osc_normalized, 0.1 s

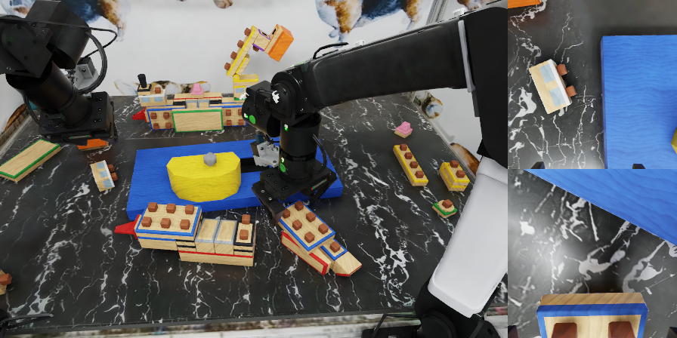R 228 -128 60, -2 -1 -100, 52 -85 0, 89. L 330 217 156, 47 -3 -88, 5 -100 6, 51. Camera -158 -35 505, 74 -4 -67, -6 -100 0

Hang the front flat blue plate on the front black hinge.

[0.001, -0.003, -0.017, 0.000, 0.000, 0.000, -0.94, 0.000, 0.000, 0.000, 0.000, 0.000, 0.000, -0.12]
